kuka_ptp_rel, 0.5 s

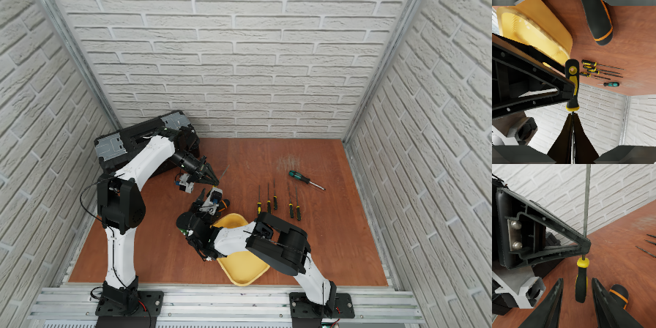R joints 68 121 68 37 71 43, 330 74 145, 99 -8 -11, -12 -88 -45, 39. L joints -18 123 115 -84 54 -109, 350 48 190, -28 -77 -58, 94 -11 -31, 3. Camera -112 -55 888, 62 -1 -79, 1 -100 1

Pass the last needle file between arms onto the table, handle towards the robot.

R: PTP_REL {A1 -0.13, A2 0.00, A3 -0.15, A4 0.13, A5 -0.16, A6 -0.09}
R: GRIP(40.4)
L: PTP_REL {A1 0.06, A2 -0.01, A3 -0.04, A4 -0.02, A5 -0.01, A6 0.11}
L: GRIP(0.0)
